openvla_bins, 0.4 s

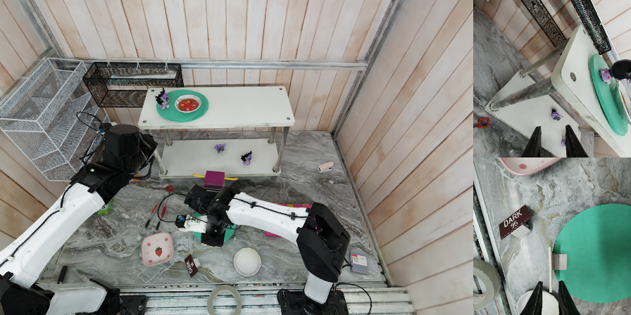R -84 258 788, -23 61 75, 12 -75 65, 17. L -272 -52 749, -2 -44 90, 61 -72 -33, 23. Camera 882, 1 -63 -78

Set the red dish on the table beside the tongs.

127 128 129 128 128 129 48 154 103 112 125 150 102 64
